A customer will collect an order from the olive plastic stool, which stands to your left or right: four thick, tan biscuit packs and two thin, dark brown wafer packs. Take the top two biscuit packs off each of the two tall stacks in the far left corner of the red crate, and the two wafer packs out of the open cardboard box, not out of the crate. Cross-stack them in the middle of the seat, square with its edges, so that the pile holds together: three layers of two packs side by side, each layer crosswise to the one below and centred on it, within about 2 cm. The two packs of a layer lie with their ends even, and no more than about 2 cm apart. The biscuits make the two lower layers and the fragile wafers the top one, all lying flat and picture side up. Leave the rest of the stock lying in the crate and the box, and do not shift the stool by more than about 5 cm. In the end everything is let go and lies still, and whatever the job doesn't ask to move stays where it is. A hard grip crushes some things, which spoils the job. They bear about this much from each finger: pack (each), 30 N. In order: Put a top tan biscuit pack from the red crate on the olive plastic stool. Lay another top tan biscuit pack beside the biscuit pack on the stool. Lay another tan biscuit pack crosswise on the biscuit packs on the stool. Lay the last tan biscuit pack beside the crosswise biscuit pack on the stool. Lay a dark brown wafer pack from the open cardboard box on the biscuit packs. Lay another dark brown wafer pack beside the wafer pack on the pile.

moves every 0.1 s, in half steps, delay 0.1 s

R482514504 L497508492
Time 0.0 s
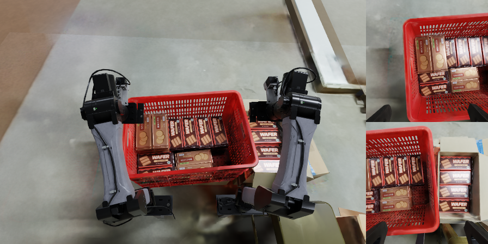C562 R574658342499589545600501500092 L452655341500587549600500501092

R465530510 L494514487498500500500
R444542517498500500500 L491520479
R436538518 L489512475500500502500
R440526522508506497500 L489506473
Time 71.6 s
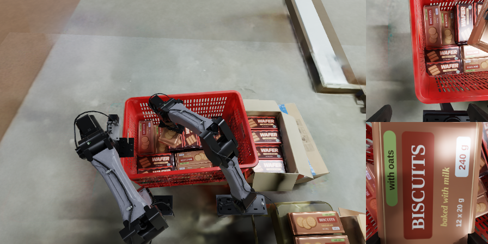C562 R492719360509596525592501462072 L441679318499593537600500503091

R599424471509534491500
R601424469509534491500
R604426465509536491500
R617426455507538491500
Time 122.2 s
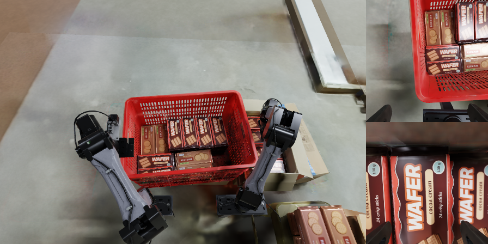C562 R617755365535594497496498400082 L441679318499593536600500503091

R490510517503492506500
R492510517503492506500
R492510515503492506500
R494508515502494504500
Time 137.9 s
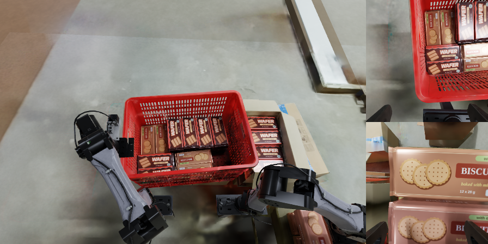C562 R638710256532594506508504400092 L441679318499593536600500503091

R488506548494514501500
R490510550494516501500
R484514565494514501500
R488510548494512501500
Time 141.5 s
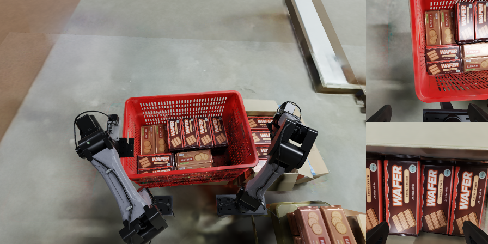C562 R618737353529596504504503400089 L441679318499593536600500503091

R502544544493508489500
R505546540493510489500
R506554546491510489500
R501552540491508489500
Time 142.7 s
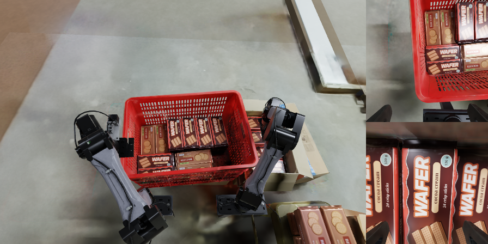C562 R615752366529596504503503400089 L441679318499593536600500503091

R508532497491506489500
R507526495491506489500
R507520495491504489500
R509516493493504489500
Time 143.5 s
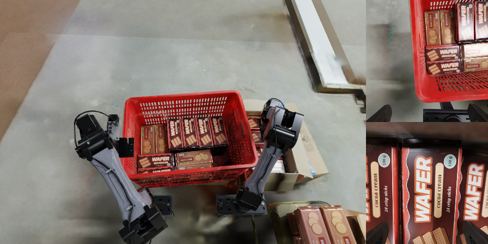C562 R616755366530595503502502400089 L441679318499593536600500503091

R505510493493504493500
R505502495497504494500
R504498498
hold
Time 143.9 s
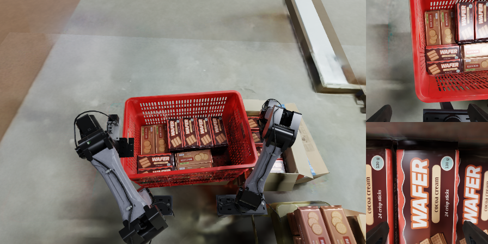C562 R617756366534594500500500400089 L441679318499593536600500503091

hold
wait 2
R500510498
R499518496500498502500
R499524496
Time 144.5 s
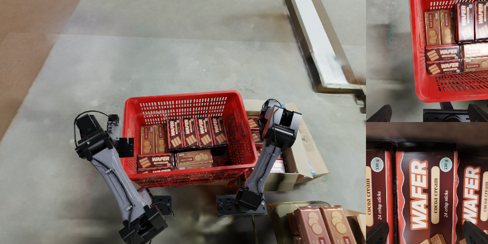C562 R617756366534594500500500400089 L441679318499593536600500503091

R499528494
R499522494
R499516494
R497512492
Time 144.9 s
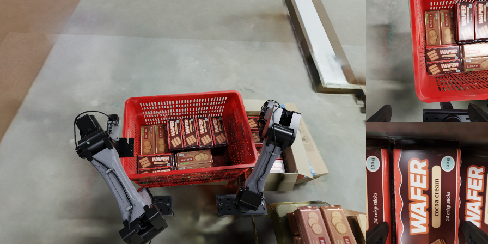C562 R617758366534594500500500400089 L441679318499593536600500503091

R497510492
R497510492
R497510490
R495522491
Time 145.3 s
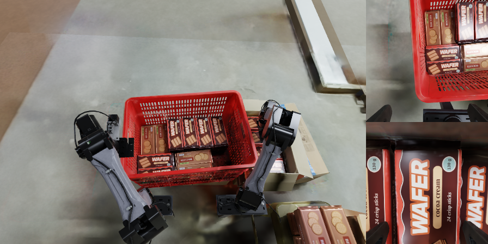C562 R617758366534594500500500400089 L441679318499593536600500503091

R495530491
R495528493
R495524495
R496518499
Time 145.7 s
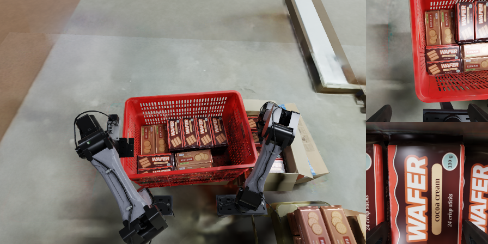C562 R617762365534594499500499400089 L441679318499593536600500503091

R496520499
R496516499
R496516497
R496516499
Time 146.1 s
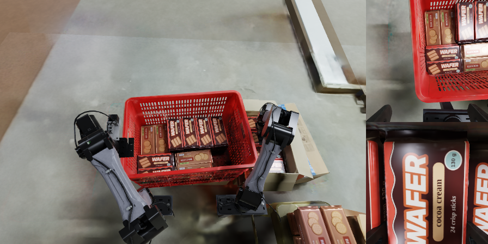C562 R617764366534594500500500400089 L441679318499593536600500503091

R496514497
R496512497
R496506497
R496504499
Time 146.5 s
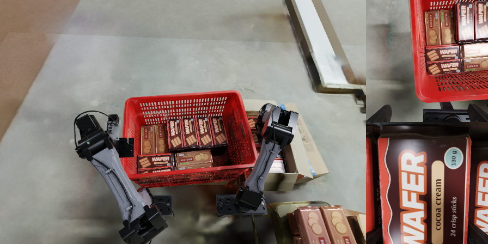C562 R617766365534594500500500400089 L441679318499593536600500503091

R496504499
R496504499
R496504499
R496504499
R496504499
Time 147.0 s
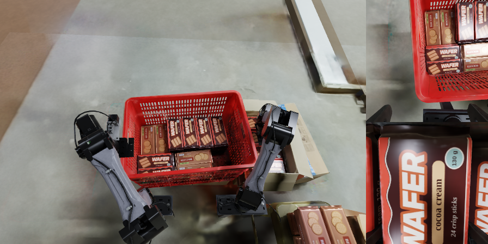C562 R617766365534594500501500400089 L441679318499593536600500503091

R496504499
hold
hold
hold
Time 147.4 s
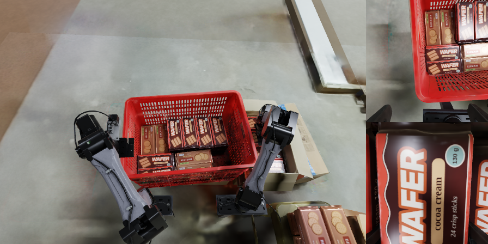C562 R616766365533594500501499400089 L441679318499593536600500503091

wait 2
R500502500
R500502500500500500495
R500502500500500500495
R500500500500500500492
R500500500500500500492
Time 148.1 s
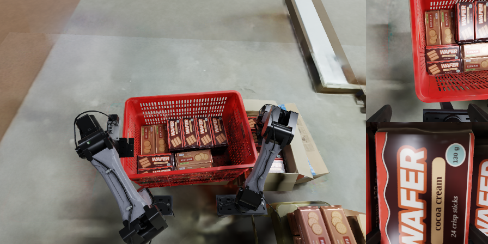C562 R616766365533594500501499400082 L441679318499593536600500503091

R500500500500500500492
R500500500498500500492
R500500500498500500492
R500500500498502500495
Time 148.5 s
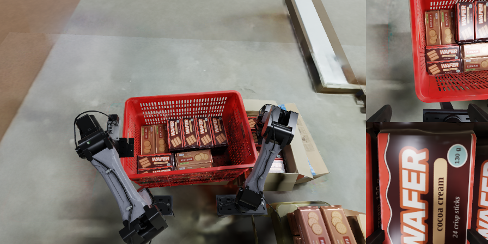C562 R616766365533594501501500400077 L441679318499593536600500503091

R502500500500502500506
R502482498
R502462498
R500446498
R498428498
R498410500
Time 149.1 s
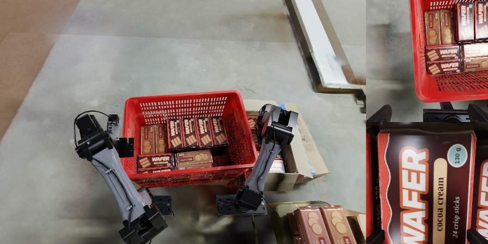C562 R616766364532595499501498400077 L441679318499593536600500503091

R503394506
R508368515508502497500
R510348519508502497500
R511326509510502497500
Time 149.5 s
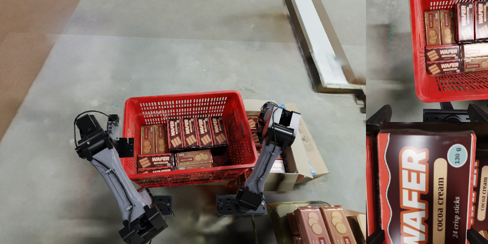C562 R615756363531595496501495400077 L441679318499593536600500503091

R511356509509502495500
R511350493507502495500
R518362453506502497500
R526358418
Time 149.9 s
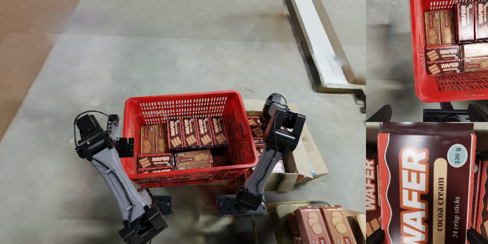C562 R615740362531595497501497400077 L441679318499593536600500503091

R530370403505500495500
R524392404503498496500
R515416413501496496500
R506440439502494498500
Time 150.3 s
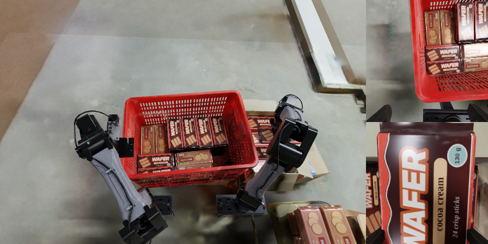C562 R620726348532595498499498400077 L441679318499593536600500503091

R508440438504494498500
R514436436505494495500
R517430423507496495500
R515436442507496495500
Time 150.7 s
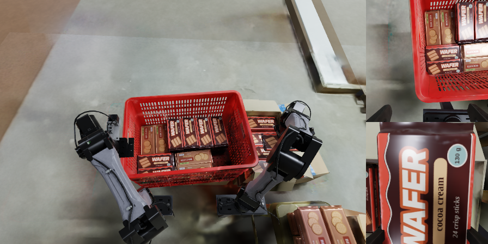C562 R622722337530595497500497400077 L441679318499593536600500503091

R513438442507496495500
R510444436505494495500
R510442420505494495500
R510446436505496495500
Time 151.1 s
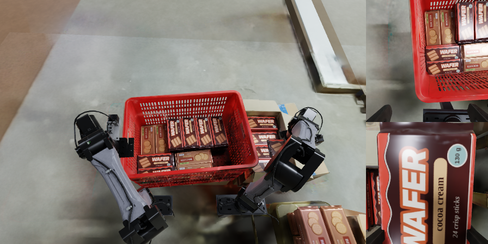C562 R625717326530595497499497400077 L441679318499593536600500503091

R510446438505494493500
R510450436505494495500
R508450420505494495500
R508452436505494493500
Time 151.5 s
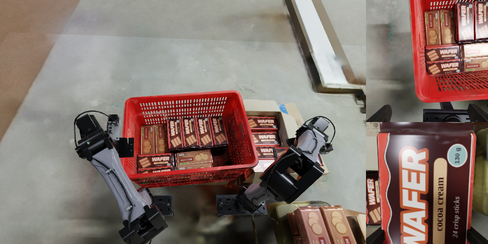C562 R627713315530595497499498400077 L441679318499593536600500503091

R507452441505492493500
R508454438505490495500
R509454424505492495500
R506458439505494493500
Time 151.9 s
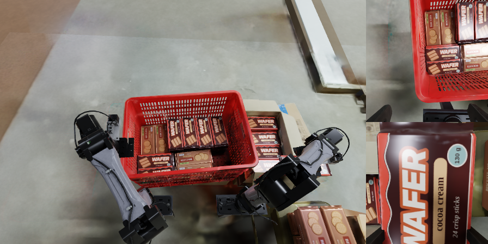C562 R630709304530596497498498400077 L441679318499593536600500503091

R505458443505490491500
R506458439505490493500
R509456426505490493500
R509458442505492491500
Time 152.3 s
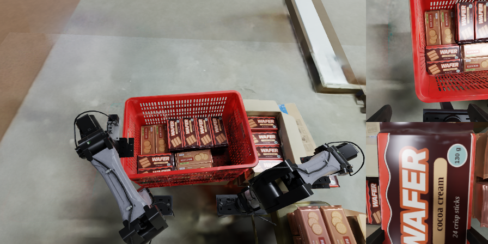C562 R632706292528596497498498400077 L441679318499593536600500503091

R508458449505488489500
R511454444507488489500
R518450431506490487500
R517450445504492485500
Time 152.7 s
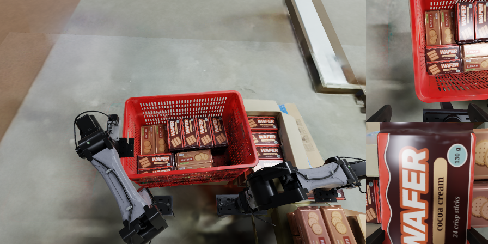C562 R632706279526597497498498400077 L441679318499593536600500503091

R522444451504488483500
R528442448506488481500
R532440433506490481500
R527448446504490483500
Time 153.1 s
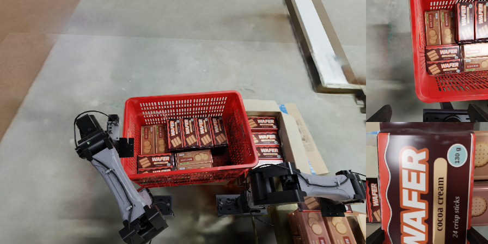C562 R634703268526596498497499400077 L441679318499593536600500503091

R526456450502488486500
R525464446503488490500
R530464432505488489500
R527462444502490486500
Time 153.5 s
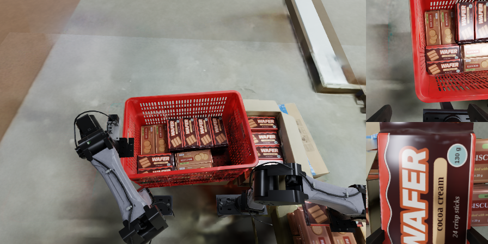C562 R636701257526597499498499400077 L441679318499593536600500503091

R527464446502488486500
R529466444502488486500
R535468429502490486500
R529468442500492486500
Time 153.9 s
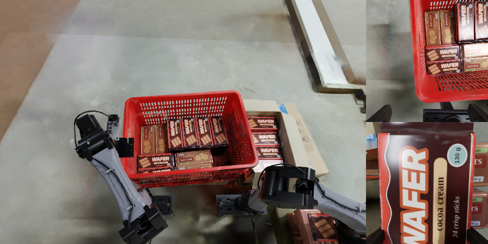C562 R638701246526597500499501400077 L441679318499593536600500503091

R528480448500490486500
R530490452500490484500
R532498448500490484500
R534494447498494482500
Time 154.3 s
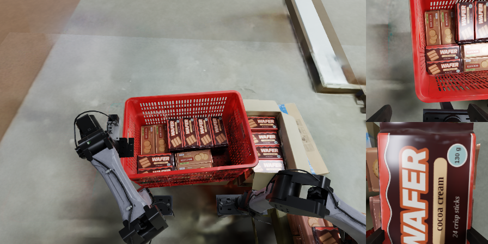C562 R638705237523597502500502400077 L441679318499593536600500503091

R538490463495492478500
R540488479495492476500
R537490489495494476500
R531496494497496480500
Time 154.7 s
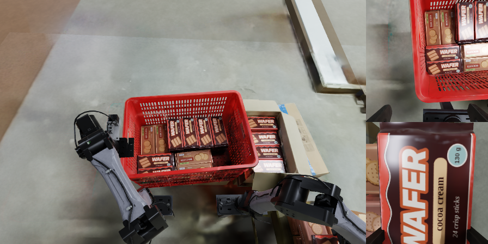C562 R640708233525597502502501400077 L441679318499593536600500503091

R524502497500498484500
R522502497500498486500
R522500497500498484500
R522500497498498484500
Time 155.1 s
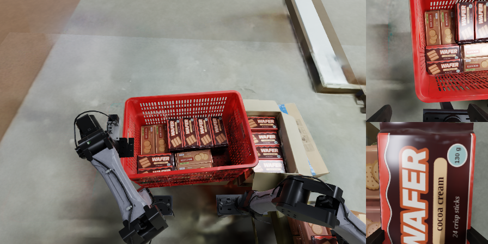C562 R641711233526597502502501400077 L441679318499593536600500503091

R522500497498498484500
R522494495498498484500
R522488495498498484500
R520482496500498486500
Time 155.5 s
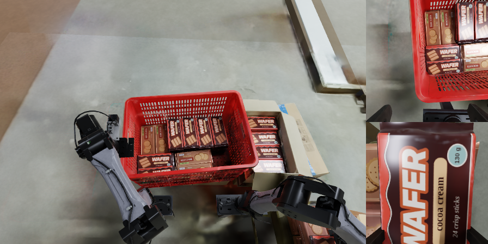C562 R641713233526597502502501400077 L441679318499593536600500503091

R520482497500498486500
R518482498500498486500
R520480497500498486500
R516480498498498486500
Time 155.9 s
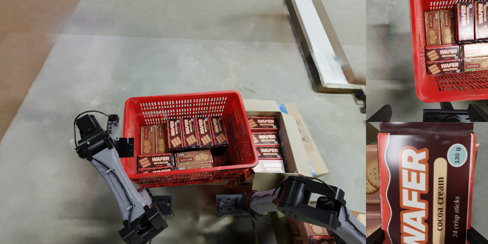C562 R642713233528596502503502400077 L441679318499593536600500503091

R512482498499498490500
R508484499497500492500
R504486499
R502488500
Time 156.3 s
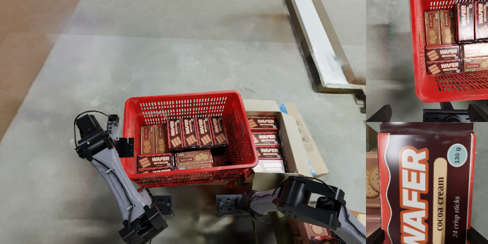C562 R643713233530595503504502400077 L441679318499593536600500503091

R500488500
R500492500
hold
hold
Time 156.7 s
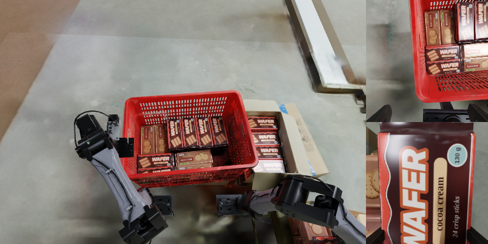C562 R643711233532595501504500400077 L441679318499593536600500503091

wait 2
R496512501
R494522501500498500500
R494528501
R499528496
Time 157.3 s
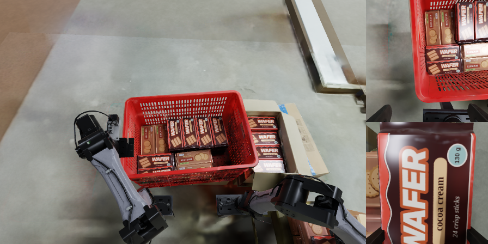C562 R642714233531595502504501400077 L441679318499593536600500503091

R505522493
R507522493
R505520493
R503518496
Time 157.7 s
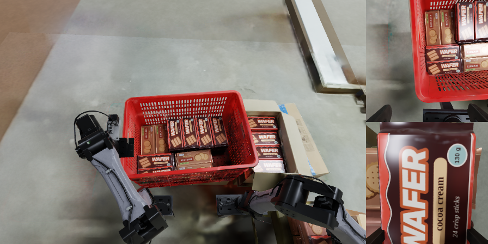C562 R642716233533595501503500400077 L441679318499593536600500503091

R503514496
R501514496
R501514496
R500514498
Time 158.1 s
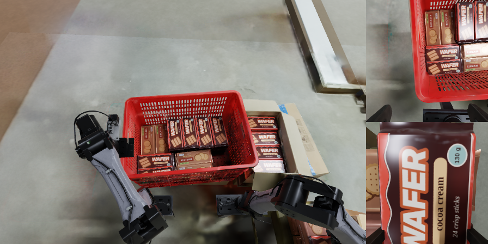C562 R643716233534594501503499400077 L441679318499593536600500503091

R500514498
R498514500
R498512500502500504516
R498508502502500502516
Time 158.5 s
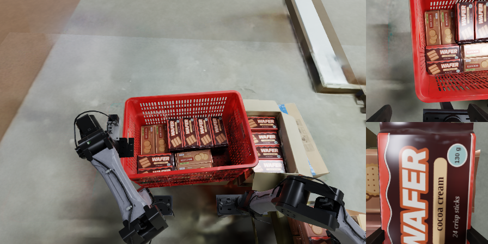C562 R643718232533594501504500400082 L441679318499593536600500503091

R498504502502500502510
R496504502
R496506501
R496504501
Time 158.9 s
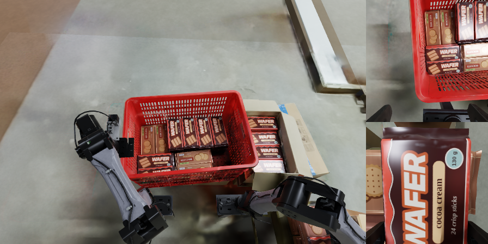C562 R643718233533594502504500400092 L441679318499593536600500503091

R496486501
R498468502
R498442502
R500418500
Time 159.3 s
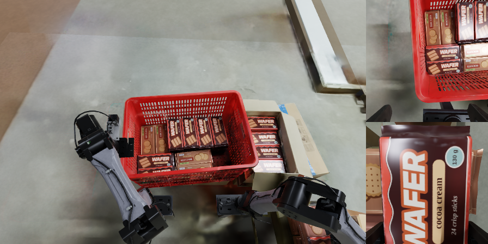C562 R643717232533595502504501400092 L441679318499593536600500503091

R490410535
R475410574
R464432597
R463458603
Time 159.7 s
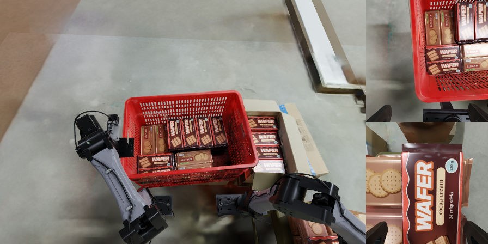C562 R644705239536593503507500400092 L441679318499593536600500503091

R456490596499510506500
R460504564499514510500
R465504559497514506500
R467502559494514503500
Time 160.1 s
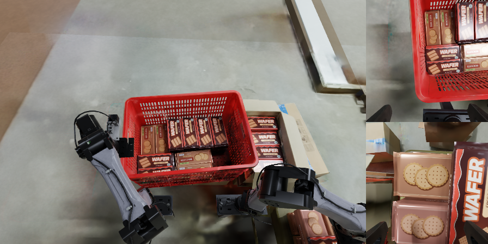C562 R639706254532594506508504400092 L441679318499593536600500503091

R467506571494514501500
R478496553494512497500
R488498546493514493500
R488502550491516493500
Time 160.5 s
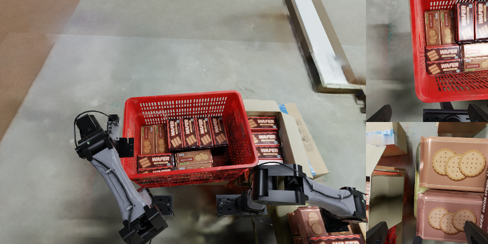C562 R634708266529595507508505400092 L441679318499593536600500503091

R484508565491514493500
R490500548493514491500
R493502541493516489500
R496504545493518489500
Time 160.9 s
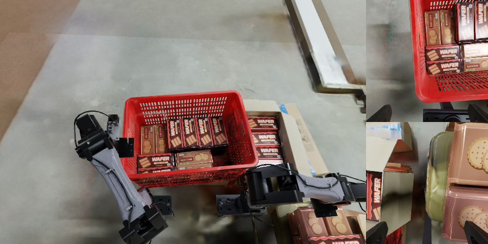C562 R631712277527596506508504400092 L441679318499593536600500503091

R491512560493516489500
R496504545493514489500
R497506541495518489500
R500508546494518487500
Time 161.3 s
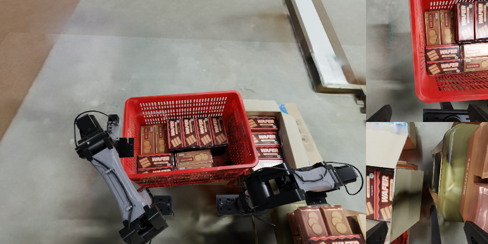C562 R628716288527596505508503400092 L441679318499593536600500503091

R495518559495516489500
R498516545495516491500
R499520542493518491500
R500524546493518491500
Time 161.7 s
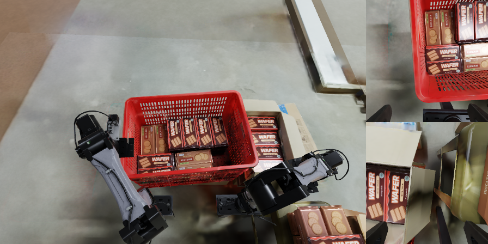C562 R626719298528596505507503400092 L441679318499593536600500503091

R494530561493516491500
R497524543495516491500
R501522540497518488495
R502524546496518486495
